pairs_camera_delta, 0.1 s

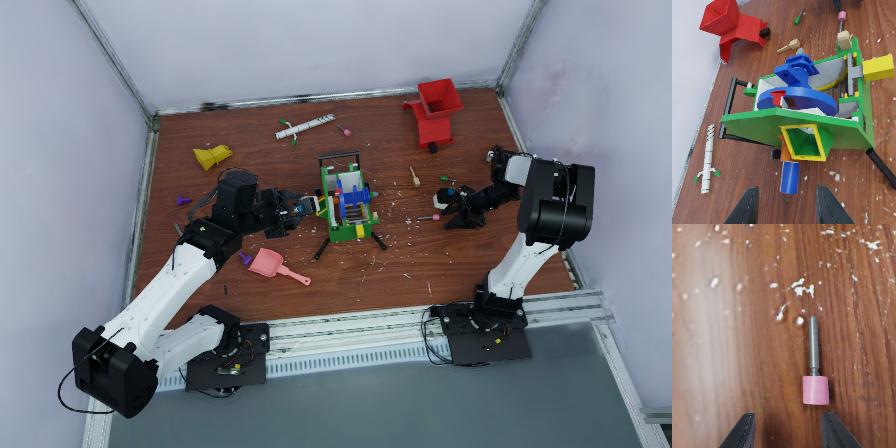R 297 -13 1025, -60 39 70, -2 -88 48, 37. L -80 -40 848, 64 -25 73, 23 96 12, 32. Camera 936, -2 -46 -89

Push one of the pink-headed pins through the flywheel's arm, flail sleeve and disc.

R: position x=-6 y=-13 z=+8 rotation rx=+5.9 ry=+0.0 rz=+0.4 grip=+1 | L: rotation rx=-0.1 ry=+0.0 rz=-0.1
